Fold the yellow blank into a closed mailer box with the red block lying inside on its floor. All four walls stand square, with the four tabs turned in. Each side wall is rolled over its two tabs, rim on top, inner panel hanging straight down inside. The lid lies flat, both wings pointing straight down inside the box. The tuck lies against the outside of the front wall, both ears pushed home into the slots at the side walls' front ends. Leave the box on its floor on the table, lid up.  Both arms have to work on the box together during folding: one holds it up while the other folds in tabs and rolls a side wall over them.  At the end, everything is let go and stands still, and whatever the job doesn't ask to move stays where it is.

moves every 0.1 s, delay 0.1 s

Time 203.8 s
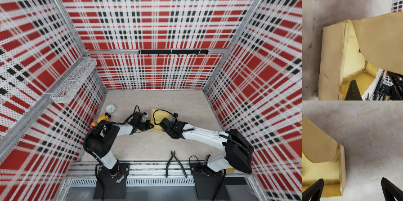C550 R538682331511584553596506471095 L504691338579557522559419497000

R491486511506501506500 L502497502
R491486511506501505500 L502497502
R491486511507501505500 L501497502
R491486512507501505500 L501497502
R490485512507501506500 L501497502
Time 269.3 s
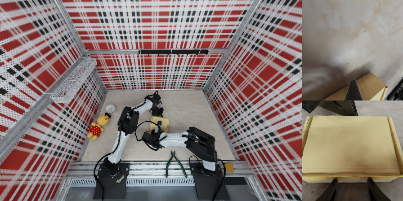C550 R515696330517568572598498479050 L524695362554584491581445480000

R504504503 L499495496
R504504503 L499495496
R504504502 L499495496
R504504502 L499496496
R502502500 L499497496
L499499497
R499500498 L499500498
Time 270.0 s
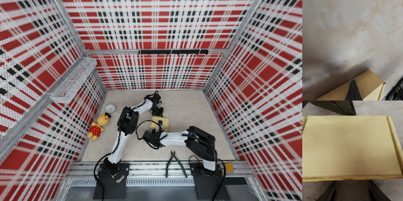C550 R516697331517569571597499478050 L524693362554584490581445480000

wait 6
R499499496 L501499502
R499499494 L501498504
R498496490 L502495510
R498492486 L502491515
R499486476502496500500 L500485523
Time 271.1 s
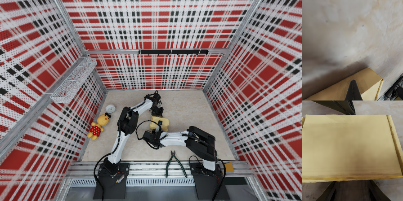C550 R516697330517569570597498478050 L523691361553584489582446481000

R501479468505492501500 L496487525
R504474466506490502500 L484488522498500500515
R503469469508490503500 L472488520497499499515
R500473481508493503500 L470495516497499499512
R501477483507493502500 L467495515498499498516
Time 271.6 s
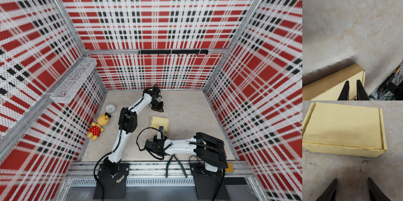C550 R518693318510568573599497490050 L522678367555583490580444481014

R502479483507493502500 L467491514499499497516
R502481485506494502500 L474489514501500496509
R499481489506495503500 L471485515503499494511
R498484494505497502500 L470483515505499493510
R499486495505498501500 L470481514506499493505
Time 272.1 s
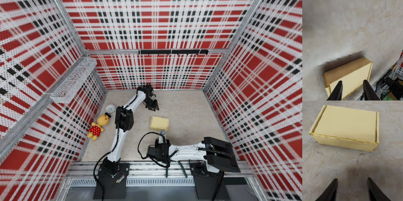C550 R519689312504565576600498497050 L510677369557581486580442487037

R499487497504498502500 L479484513507500494500
R499488498504499502500 L482489512507501495500
R500488499503499502500 L485494510505501496500
R498488499503499502500 L484496510505500496500
R498489499503499502500 L483495512505500496500
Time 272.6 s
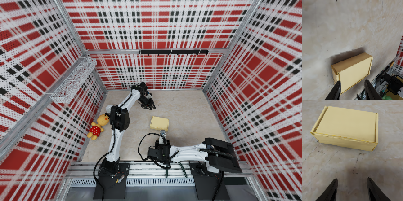C550 R519688311503564577600498498050 L502673370560579488578439487039

R498489499503499502500 L484494512506499496500
R498489499503499502500 L487493513507500496500
R498489499503499502500 L489493511506500496500
R498489499503499502500 L489493513507500496500
R499491499503500501500 L488494513507500497500
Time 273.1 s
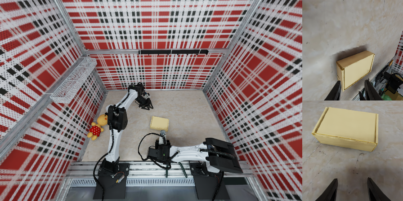C550 R519687311502564577600499499050 L498672369562578488577437488039

R500495500 L490495513507500497500
R501498500 L493495513506500497500
L496495512506500497500
L496496512506500498500
L496496512506499498500
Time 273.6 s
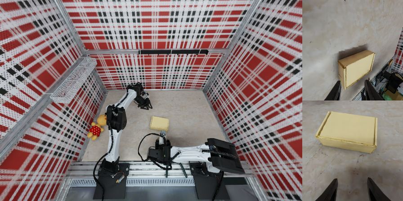C550 R519686311502562578600499499050 L496672369562577488576436487039

L496496512506499498500
L496496513506499498500
L496495513506499498500
R498499500 L496495513506499498500
R498499500 L496495513506499498500
R498499501 L496495513506499498500
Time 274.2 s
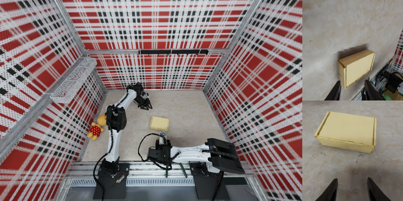C550 R519686311502562578600498499050 L496672369562577488576436488039

R497499501 L496495513506499498500
R497499501 L497495512506500498500
R497499501 L498496510505500498500
R497499501 L500496507504500499500
R497499501 L501497505503501499500
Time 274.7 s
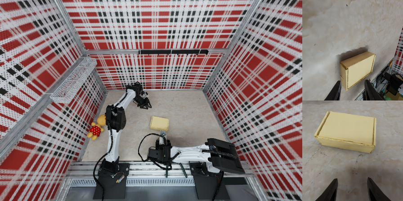C550 R519686310502562578600498499050 L495672371563577491576436487039

R498499501 L501497503
L501497503
L501497503
L501497503
L501497503
L501497503
L501497503
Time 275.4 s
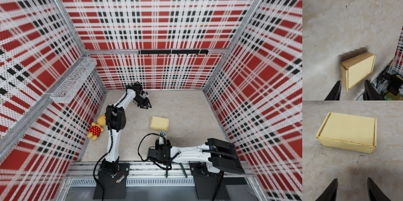C550 R519685311502562578600499499050 L495672372563577491576436486039

L501498503
L501499502
hold
hold
hold
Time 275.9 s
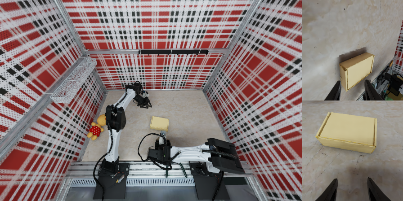C550 R519685311502562578600499499050 L495671372564577492575436484039

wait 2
L500502500
L500502499
L500502499
L500502499
L500502499
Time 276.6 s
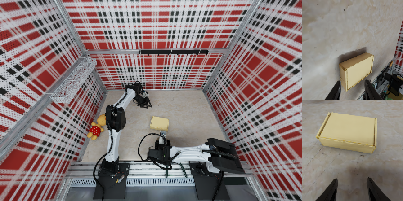C550 R519685311502562578600499499050 L495670372564577492575436484039

L500502499
L500502499
L500502499
L500502499
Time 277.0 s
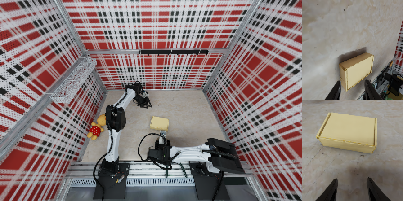C550 R518685311502562578600499499050 L495670372564577492575436484039

done
